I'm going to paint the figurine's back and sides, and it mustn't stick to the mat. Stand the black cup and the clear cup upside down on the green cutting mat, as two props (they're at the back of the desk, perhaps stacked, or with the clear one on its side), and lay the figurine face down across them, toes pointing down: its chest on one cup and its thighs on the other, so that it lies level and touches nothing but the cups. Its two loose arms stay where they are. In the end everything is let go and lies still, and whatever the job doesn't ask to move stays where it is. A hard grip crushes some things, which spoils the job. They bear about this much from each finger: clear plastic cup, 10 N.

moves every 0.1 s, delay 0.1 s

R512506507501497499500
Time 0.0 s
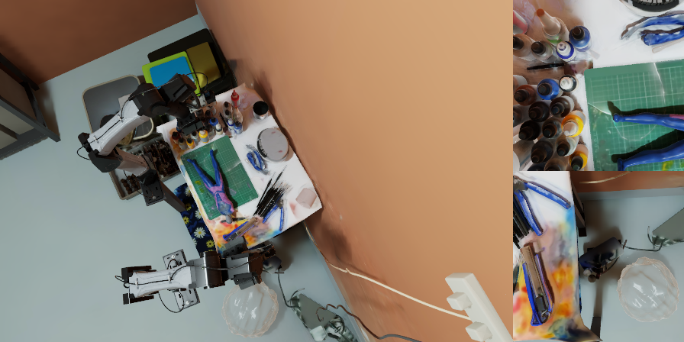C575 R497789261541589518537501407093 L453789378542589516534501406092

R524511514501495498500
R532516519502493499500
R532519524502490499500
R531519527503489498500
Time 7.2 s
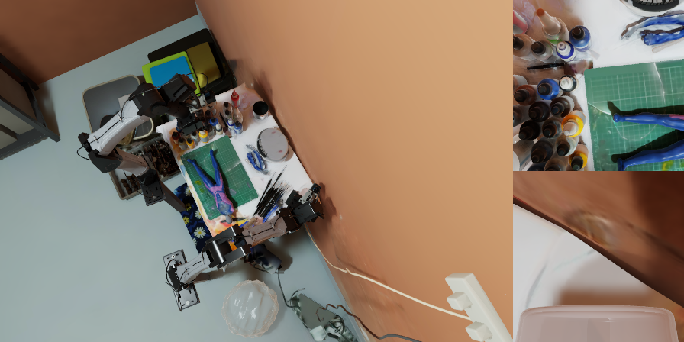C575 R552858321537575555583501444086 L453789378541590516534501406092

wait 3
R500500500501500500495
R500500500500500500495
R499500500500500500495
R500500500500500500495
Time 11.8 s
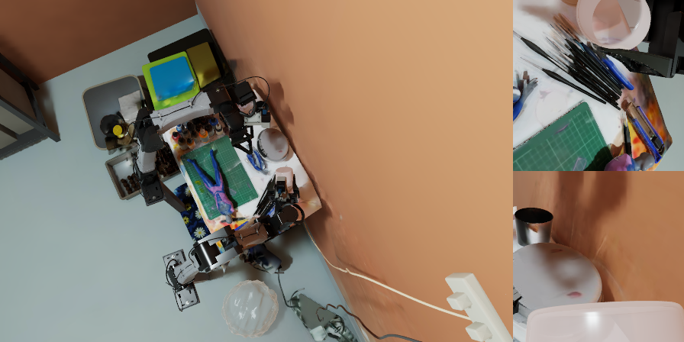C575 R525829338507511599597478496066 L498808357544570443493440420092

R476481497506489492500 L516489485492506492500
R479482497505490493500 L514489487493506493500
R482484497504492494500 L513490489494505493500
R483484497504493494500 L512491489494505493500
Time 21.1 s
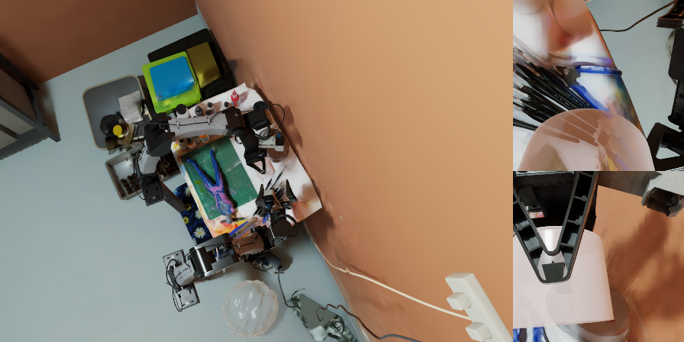C575 R517820328493502600595471507092 L506822343543569441491438422064

R495500497497500518500 L469520526525496508500
R496501498498500514500 L477517523520496506500
R497500499497501516500 L476517525521497507500
R497499501497501519500 L471516526522497508500
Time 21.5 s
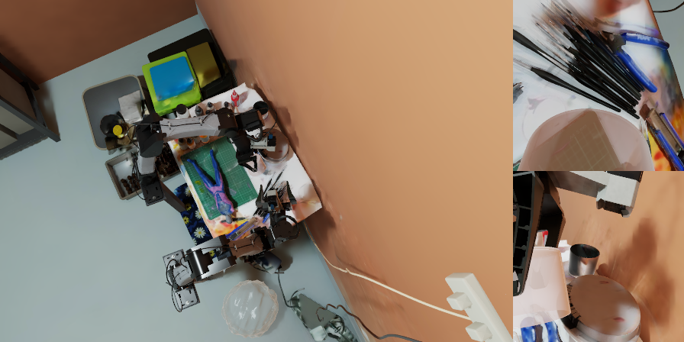C575 R516819327493504600598483508092 L499828347538580453497450413064

R498498502498501514500 L476511523519497506500
R499497503498501515500 L473511525520497506500
R499497504497502517500 L469512527521498508500
R499495505498501514500 L473510524519498507500
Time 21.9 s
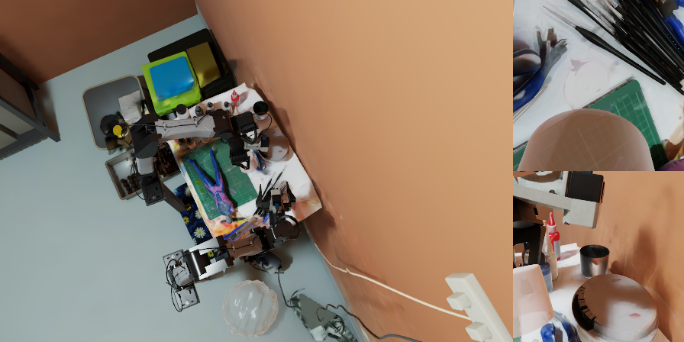C575 R516819327493505600600501507092 L490834352531589467502465407064

R499492506498501513500 L471509526520499508500
R499491508498502515500 L466510528522499509500
R499492507498502512500 L470507525519499508500
R499491508498502513500 L469508527520499508500
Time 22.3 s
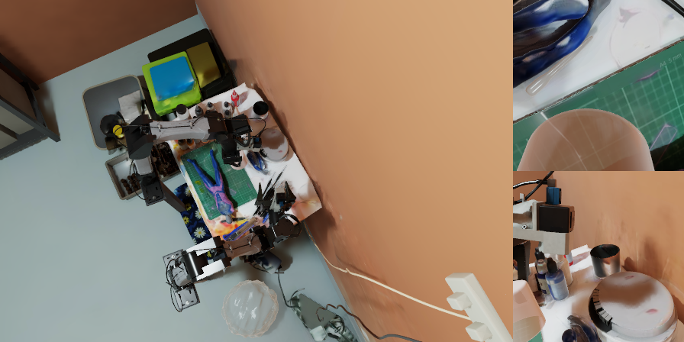C575 R515816328492506600598517506092 L480838357522596483505481402064

R500491508498502515500 L466511528521500509500
R499489508498503518500 L470521525518500508500
R499489508497503518500 L480525521515500505500
R500491507498503514500 L489519517511500503500
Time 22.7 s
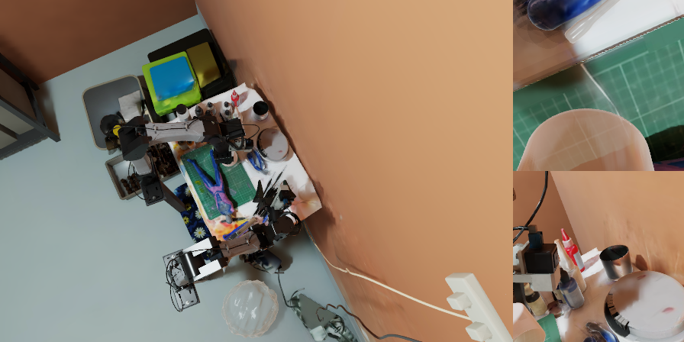C575 R514815329493508599594533504092 L473845361516599494506493400064

R500491507498502512500 L492516513508499502500
R500493507498502513500 L497516512507499501500
R499492507498502512500 L496517510505499501500
R500493506499502507500 L496512509505499502500
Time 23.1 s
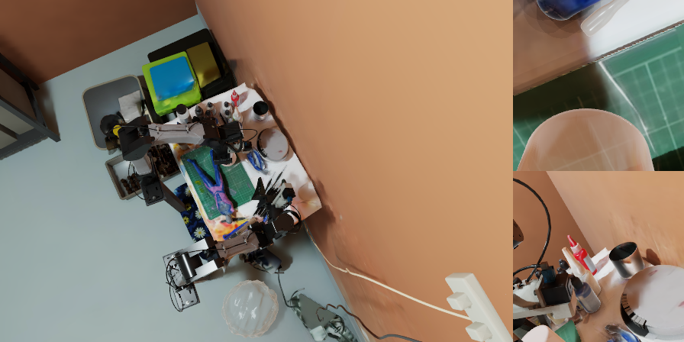C575 R514813331493509599588547502092 L472850362516599497506496400064

R499492506499502510500 L496512508504499503500
R498491507498503513500 L497513509504500503500
R498492507498502511500 L496512508504500503500
R499490507499502511500 L495513508504499504500
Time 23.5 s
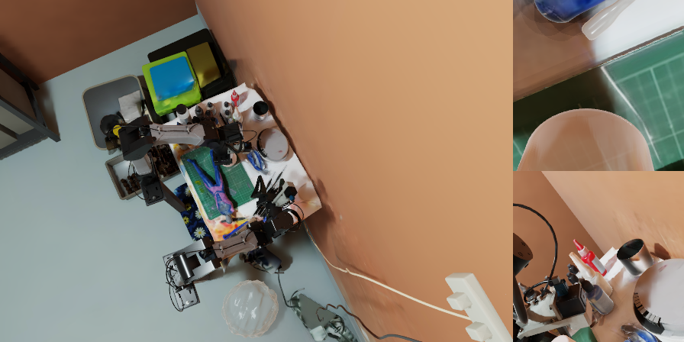C575 R513811331493511599582557499092 L472852362517599497506496400064

R499490506498503513500 L496513508504499503500
R499493506498502512500 L496512508504499503500
R498491507498502512500 L495513508504499503500
R498490507498503513500 L496514508504499503500
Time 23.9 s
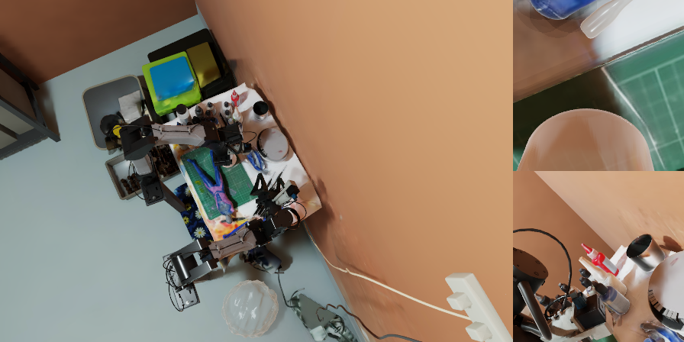C575 R512810332493512599572569496092 L472854362517598497505496400064

R498491506498503511500 L496513508504499503500
R499493505499502506500 L495510508504499504500
R501495504 L496507508504499504500
R501497504 L496506508504499503500
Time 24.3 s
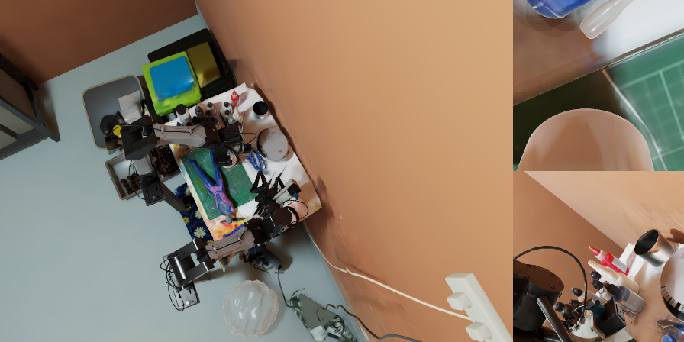C575 R511808333494513599566575494092 L472856362517599497506496400064

R501497504 L497506508504499503500
R501497504 L497505508504499503500
R501498503 L497505507503499503500
R500500502 L497505507503499503500
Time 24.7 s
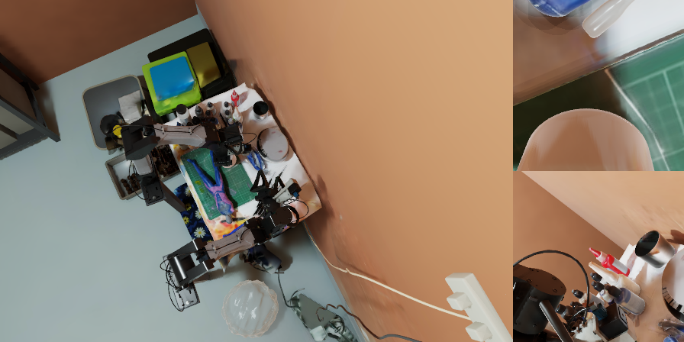C575 R512807333494513599567574494092 L472856362516599498506497400064

L497504507503499502500
L497503506503500502500
L496503506503500502500
L497502504
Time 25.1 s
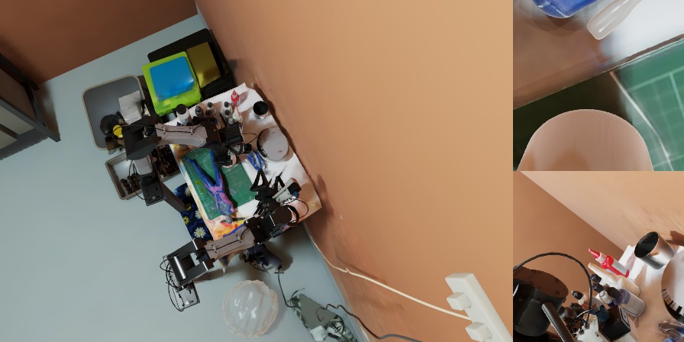C575 R512807334495513599567574494092 L472857363515599499506498400064

L497501504
L498501503
L498501502
hold
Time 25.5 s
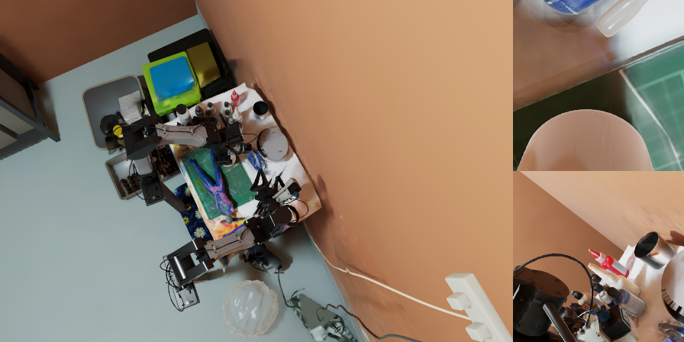C575 R512807334495513599567574494092 L471857364515599500505500400064

hold
L499500500500499501522
L499500500500499501522
L501498497499500499511
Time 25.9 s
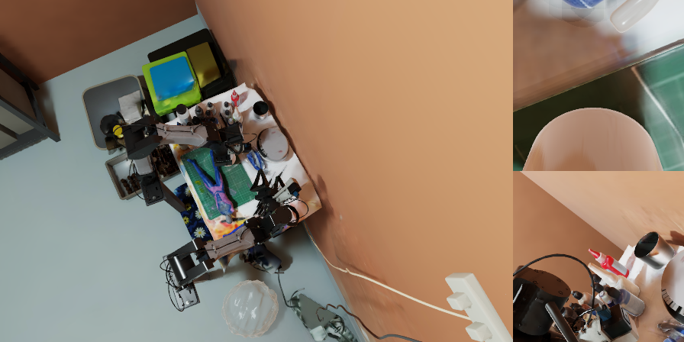C575 R512807334495513599567574494092 L470858366512599504507503400085

L504495492497501497500
L504495492497501497500
L504495492497501497500
L504496493497501497500
L503496494498501497500
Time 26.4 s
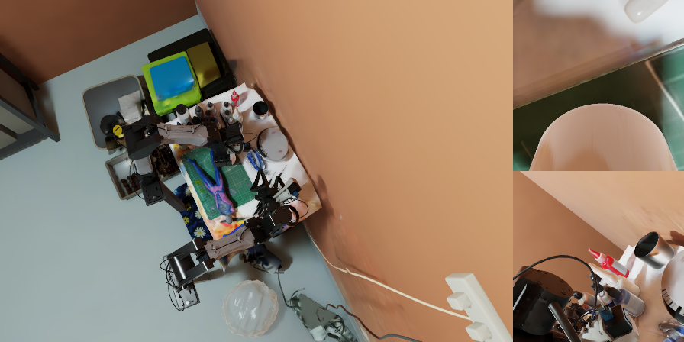C575 R512807334495513599567574494092 L470858366512599503507502400085

L502484496
L502473498
L502461499
L508452502501500496500
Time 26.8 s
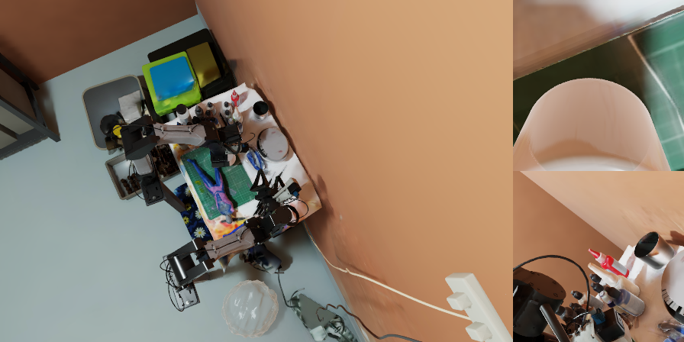C575 R512807334495513599567574494092 L467854364509600500507499400085

L513448505502497495500
L514447508503495495500
L518459515506488495500
L522470521508483496500
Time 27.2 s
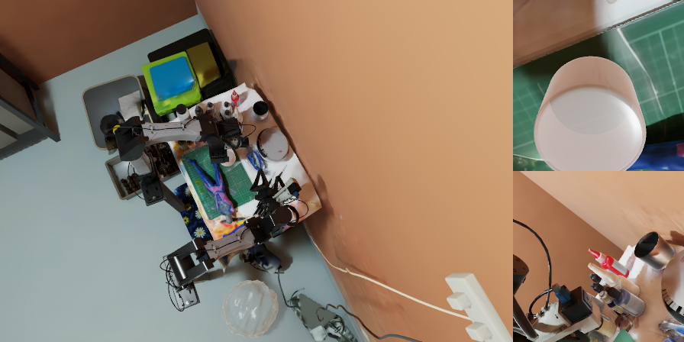C575 R512807334495513599567574494092 L469839365511599501510500401085

L522480526510478497500
L522487528511475499500
L520493529511473501500
L520493529512473501500
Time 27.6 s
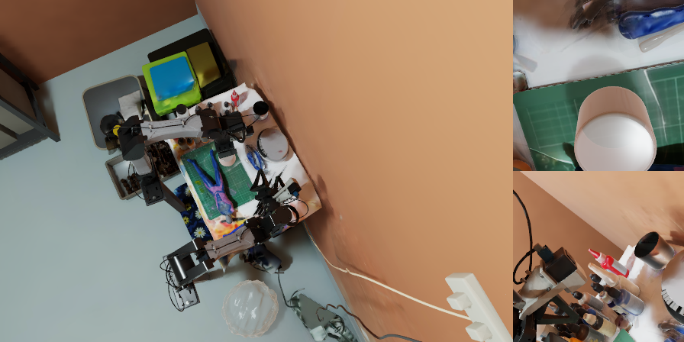C575 R512807334495513599567574494092 L476833372513598513535508406085

L521491529512473499500
L521491528513473498500
L520491527513473497500
L520491527513473496500
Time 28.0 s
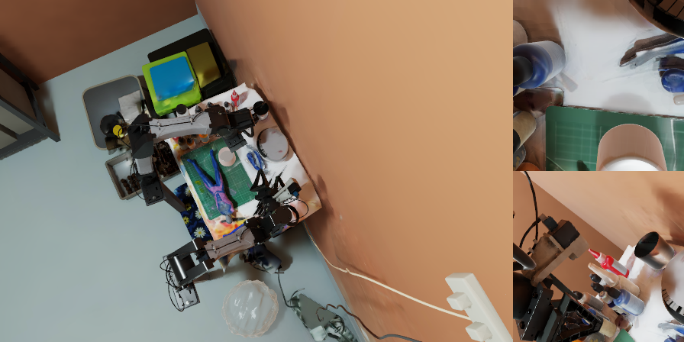C575 R512807334495513599567574494092 L481830379511597524555514418085

L519491527513474496500
L519491527513474495500
L519491526514474494500
L519491525514474494500
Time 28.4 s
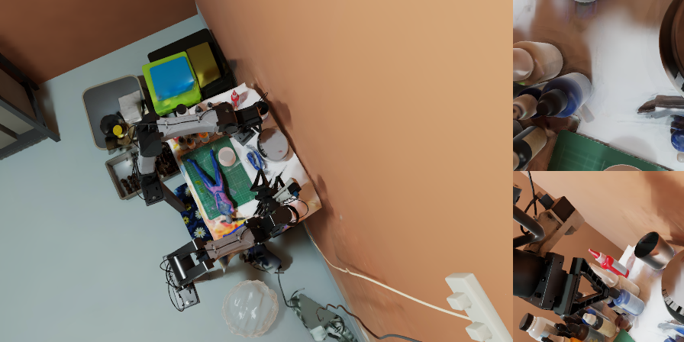C575 R512807334495513599567574494092 L487827385509593535574517435085

L518491524514475493500
L518491524514475492500
L517491524515475492500
L517491524515475491500
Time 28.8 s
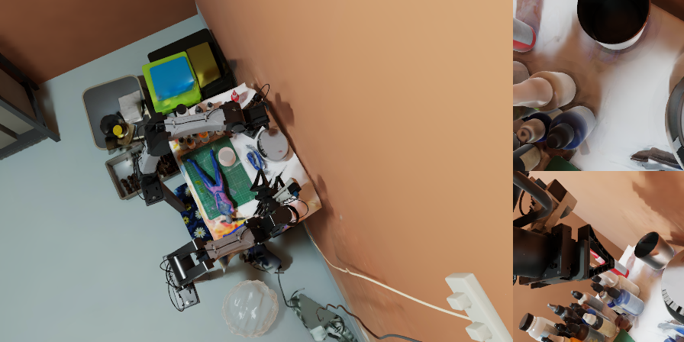C575 R512807334495513599567574494092 L492824392506588548590515460085

L516491523515476491500
L515491522515476490500
L515491521516477489500
L515492520516478489500
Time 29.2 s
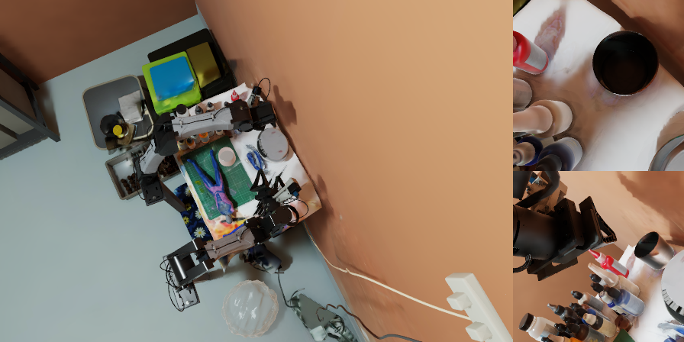C575 R512807334495513599567574494092 L497821398504581558598508482085

L514500518514482491500
L514509517512485493500
L514519514509490496500
L514522511507494498500
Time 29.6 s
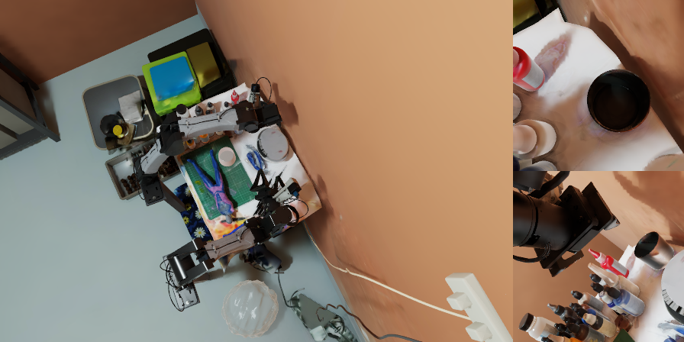C575 R512807334495513599567574494092 L500824401503577564600500496085

L511522509506497501500
L505518507505498503500
L503520506504498504500
L503521506504498504500
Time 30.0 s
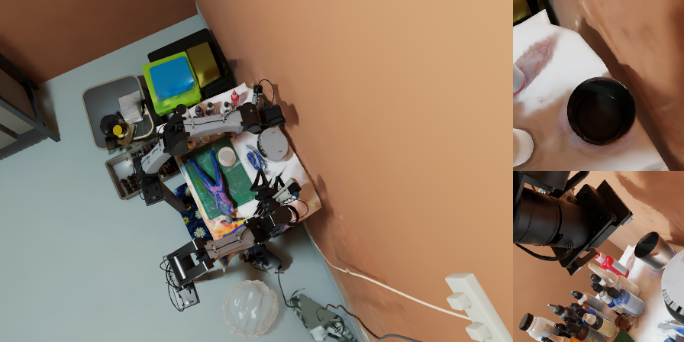C575 R512807334495513599567574494092 L503826402504576565600498497085

L503522506504498504500
L502523506504499505500
L501521506504499505500
L501520506504499505500
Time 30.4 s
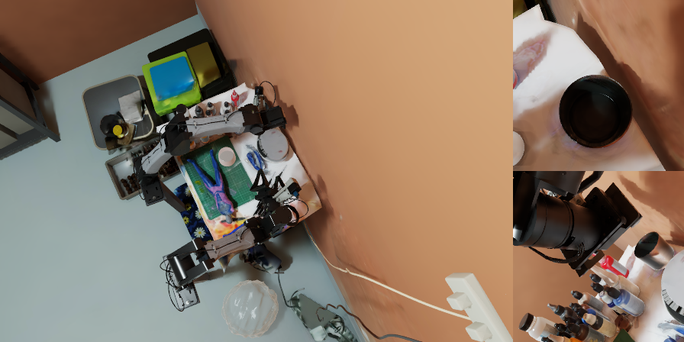C575 R512807334495513599567574494092 L504830403504576565600497497085

L501520506504499505500
L501519506504499505500
L499516506504499505500
L499514506504498505500
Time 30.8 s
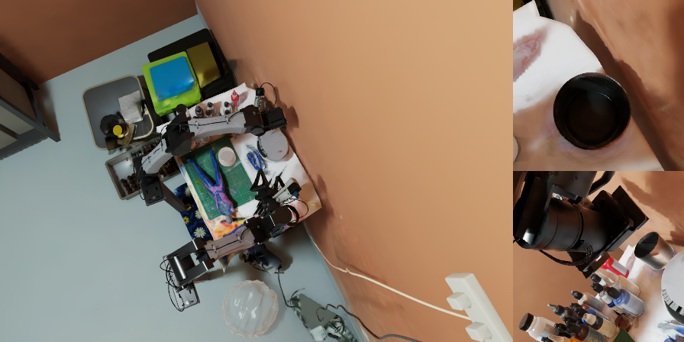C575 R512807334495513599567574494092 L505832403504576565600497497085

L499512506504498505500
L499511505504499505500
L499509505504499504500
L499505504503499503500
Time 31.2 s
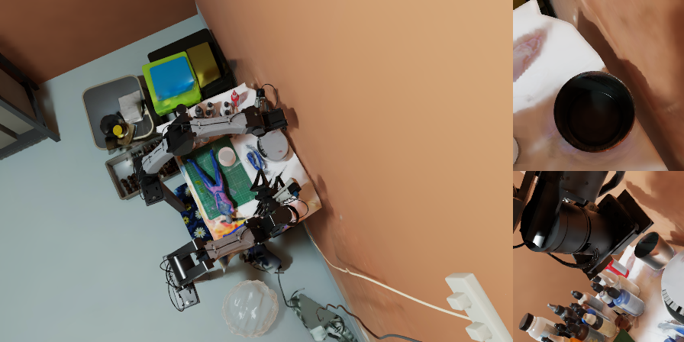C575 R512807334495513599567574494092 L504835404501575566600501498085

L500502503
L501501502
L501499501
L502497500
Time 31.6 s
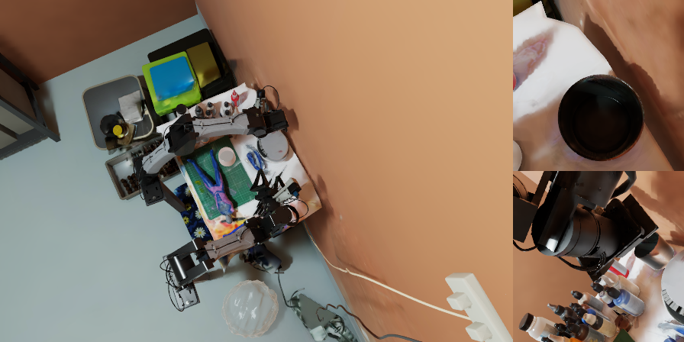C575 R512807334495513599567574494092 L504836404499574568600503498085

L502496500
L502497500
hold
hold
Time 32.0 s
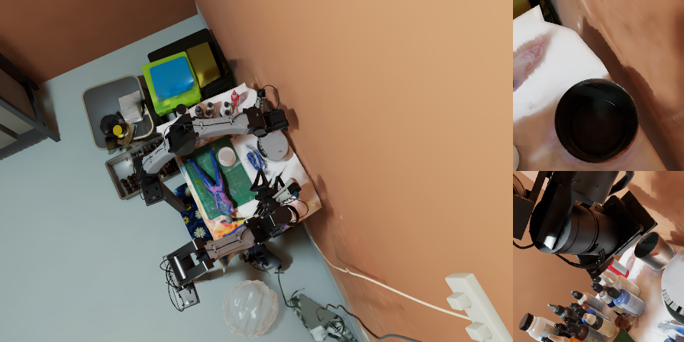C575 R512807334495513599567574494092 L505835404500573568600501498085

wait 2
L501511505500500500495
L501521511500501500495
L500529516
L494536517498501504500
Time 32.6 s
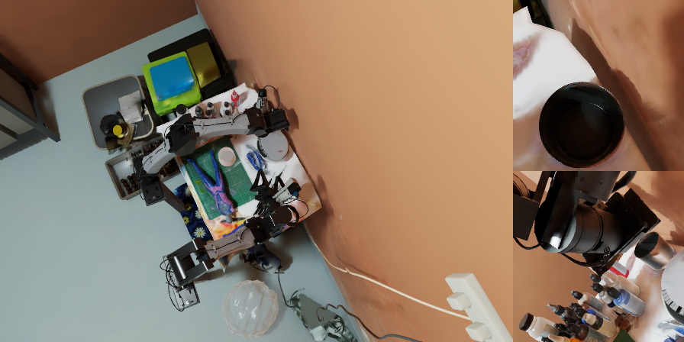C575 R512807334495513599567574494092 L508837406504572569600497497081

L492537519498501505500
L492534518498501505500
L492525510497502505500
L493522508497502504500
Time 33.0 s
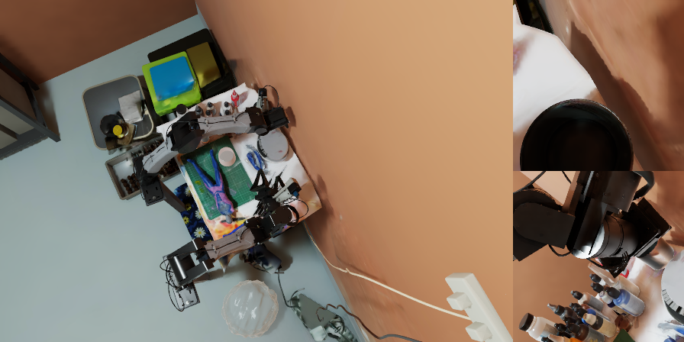C575 R512807334495513599567574494092 L507845411502572569600499498081

L494520509498502503500
L494522510498501503500
L492520507497501504500
L492519506497501504500
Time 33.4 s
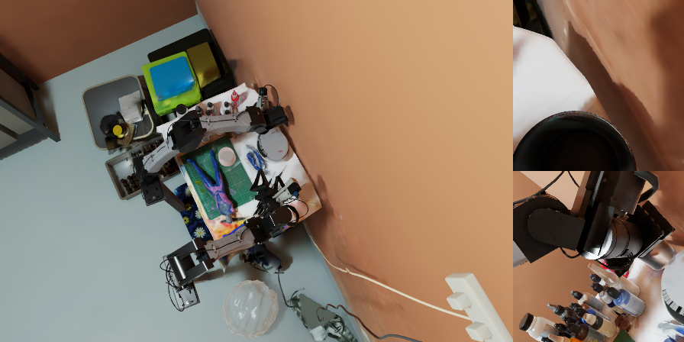C575 R512807334495513599567574494092 L507848414502572569600499498081

L493517506497501503500
L493518507497501503500
L493519507497501503500
L493520507497501503500
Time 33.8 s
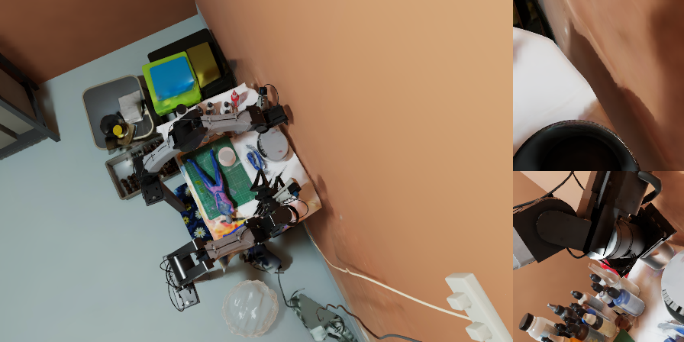C575 R512807334495513599567574494092 L507850415502572569600499497081

L493517505498501503500
L492515503498501503500
L493513501498501503500
L493511501498501503500
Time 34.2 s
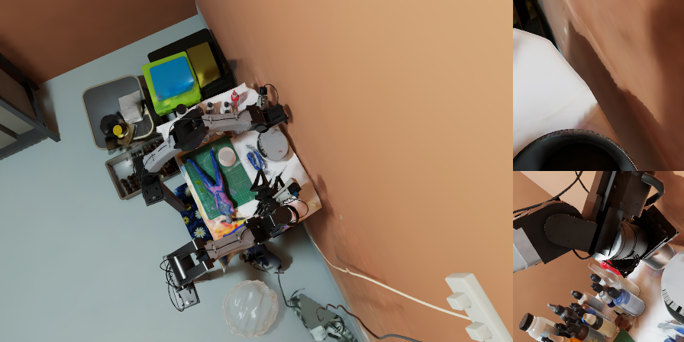C575 R512807334495513599567574494092 L507851416502572569600499497081

L493511502498501503500
L493511502498500503500
L494509502498500502500
L496506501
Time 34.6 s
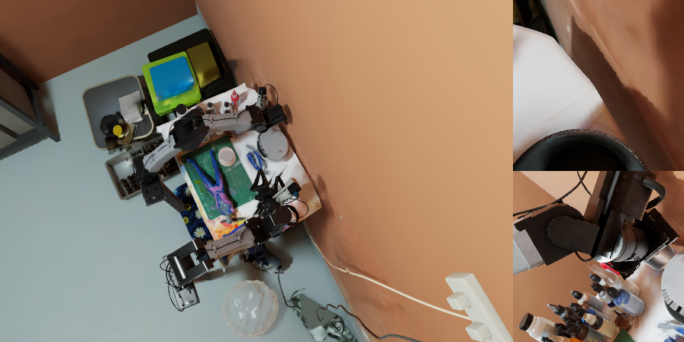C575 R512807334495513599567574494092 L506854417501573568600501497081

L498503500
hold
hold
hold
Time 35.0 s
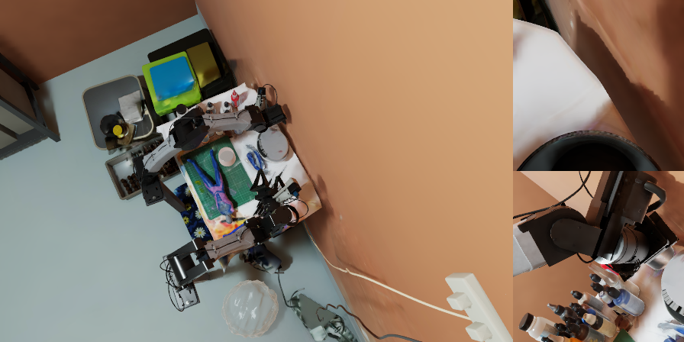C575 R512807334495513599567574494092 L505854417501574568600502497081

L501499500500500500495
L500499500500500500495
L500499500500500500490
L500499500500500500490
L500499500500500500490
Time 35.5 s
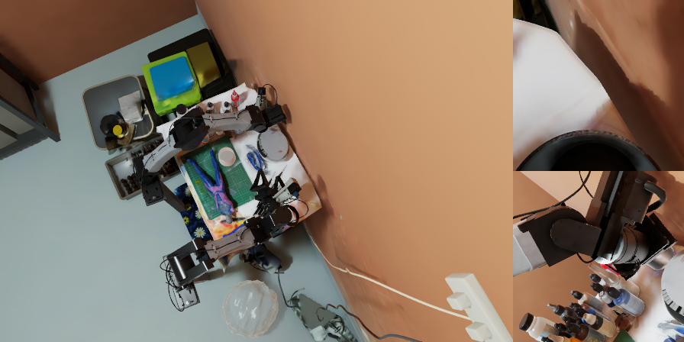C575 R512807334495513599567574494092 L505854417501574568600502497068

L501499500500500500490
L501499500500500500490
L501499500500500500490
L501499500500500500495
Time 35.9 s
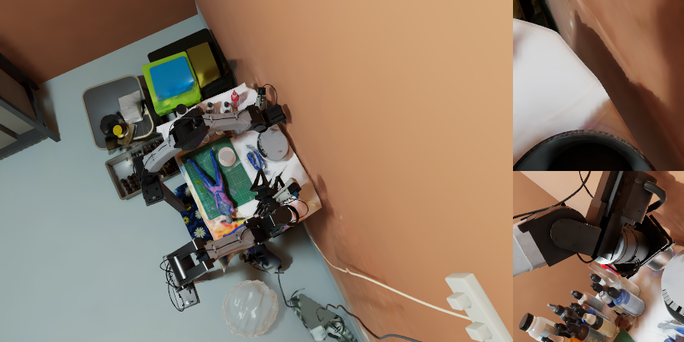C575 R512807334495513599567574494092 L505854417501574568600502497063

L501499500500500500495
L501499500500500500495
L501499500500500499505
R500500500500500501500 L501487498
R501500500500500502500 L500475497
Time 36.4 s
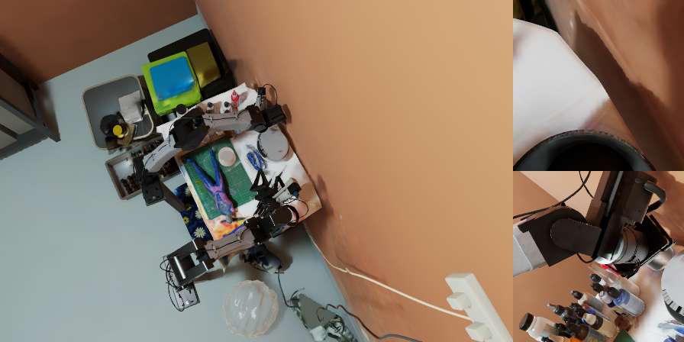C575 R512807334495513599567574494092 L505854416500574567600502497063

R501501500500501504500 L502464496
R501501501499501504500 L506454496502500496500
R501502501499501506500 L508445495502500494500
R501502501499501506500 L507439494503500493500
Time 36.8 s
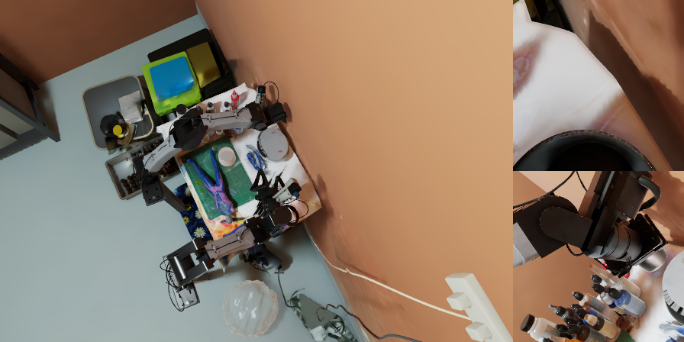C575 R512807334495513599565575494092 L503847415495576565599510497063

R501502501499501506500 L505434493503499491500
R501503501498500506500 L504430490503500490500
R501502501499500505500 L506436490503500489500
R501501501499500504500 L507446486499501487500
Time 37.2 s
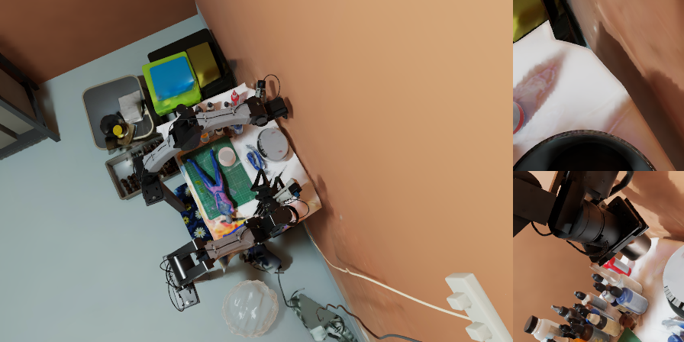C575 R512808334495514599562578492092 L502835414495576565600509497063

R502500501499501504500 L505457482493501486500
R502500502499501504500 L503471476486502485500
R502500502499501505500 L505478473482502483500
R502500502499501504500 L504483470478502482500
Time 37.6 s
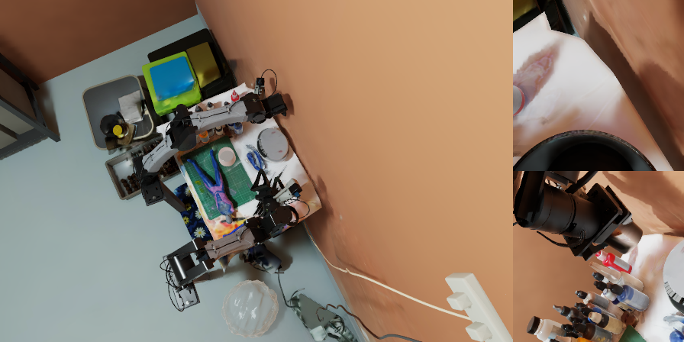C575 R512809334495515599559580491092 L503832408504585553600499494063

R502500501499500504500 L501490468476503483500
R502499501499500504500 L500493468475502484500
R503498501500500504500 L501492467475502484500
R503497502500500503500 L504488465474502484500
